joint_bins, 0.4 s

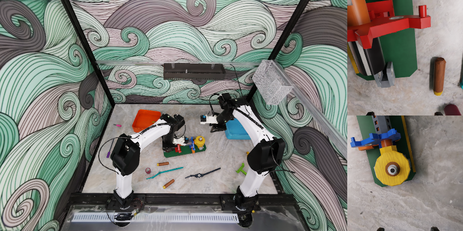R joints 13 106 103 -78 -17 -76, 355 -172 198, 10 32 -94, 99 -2 10, 42. L joints -39 109 92 -76 -3 45, 271 88 115, 0 7 -100, -100 -8 -1, 53. Camera -135 54 887, 65 0 -76, 1 -100 1

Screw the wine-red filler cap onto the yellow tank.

128 128 128 128 128 128 113 120 93 73 142 115 154 144
